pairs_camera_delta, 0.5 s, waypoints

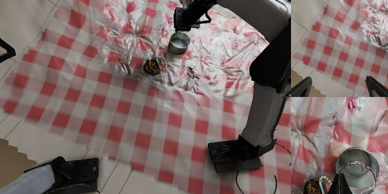R 141 -300 582, -23 -2 97, 97 -1 23, 3. L -331 -90 270, -9 -17 98, 99 -11 7, 92. Camera 554, 4 -33 -94

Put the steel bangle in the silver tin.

R: position x=+2 y=+4 z=+10 rotation rx=-2.3 ry=+0.0 rz=-0.2 grip=-3 | L: position x=+0 y=+0 z=+0
